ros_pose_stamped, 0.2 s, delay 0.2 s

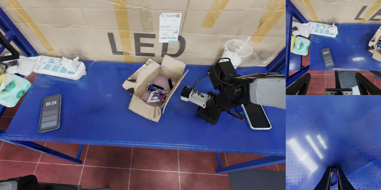R 301 -193 15, 14 19 -97, 87 -48 4, 14. L 281 354 322, 49 -1 -87, 0 -100 1, 92. Camera 49 -2 548, 52 5 -85, 6 -100 -3
right_pose: {position: {x: 0.3011, y: -0.1925, z: 0.0147}, orientation: {x: -0.854, y: -0.506, z: -0.110, w: 0.044}}
right_gripper: {position: 0.0136}
left_pose: {position: {x: 0.2811, y: 0.3540, z: 0.3221}, orientation: {x: 0.967, y: 0.001, z: 0.254, w: 0.006}}
left_gripper: {position: 0.0920}

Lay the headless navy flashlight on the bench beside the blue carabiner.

right_pose: {position: {x: 0.3011, y: -0.1922, z: 0.0470}, orientation: {x: -0.856, y: -0.506, z: -0.101, w: 0.046}}
right_gripper: {position: 0.0236}
left_pose: {position: {x: 0.2810, y: 0.3540, z: 0.3222}, orientation: {x: 0.967, y: 0.001, z: 0.255, w: 0.006}}
